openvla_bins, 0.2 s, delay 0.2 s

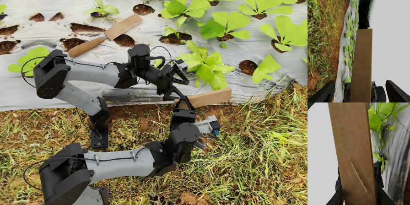R 93 5 799, 11 -77 63, -6 63 77, 50. L 101 -41 835, 83 44 -34, 1 -62 -78, 82. Camera 934, 0 -59 -81

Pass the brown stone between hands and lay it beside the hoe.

128 128 128 128 128 128 25 144 135 119 119 141 126 228
